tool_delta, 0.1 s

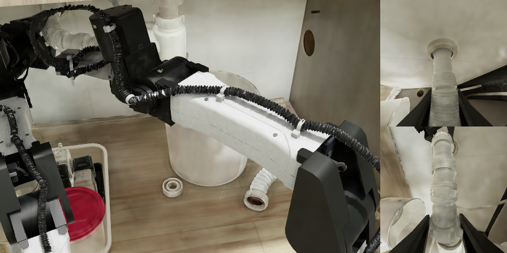R -114 372 643, -19 25 95, -2 -97 25, 52. L -301 407 808, 38 -19 91, -19 -97 -12, 40. Camera 772, 0 65 76, 100 0 0

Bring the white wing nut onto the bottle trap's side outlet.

R497502490501500497462 L499502498501500496460
